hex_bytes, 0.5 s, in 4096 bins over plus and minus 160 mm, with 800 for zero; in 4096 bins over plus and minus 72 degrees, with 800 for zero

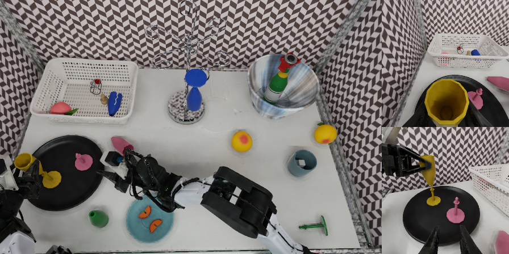R -239 750 279, -95 13 28, 28 1 96, 29. L -432 698 264, -1 23 97, 100 -2 2, 46. Camera 851, 3 87 49, 100 -3 0

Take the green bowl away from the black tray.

800800800800800800AEF75E80282E800800800FF8
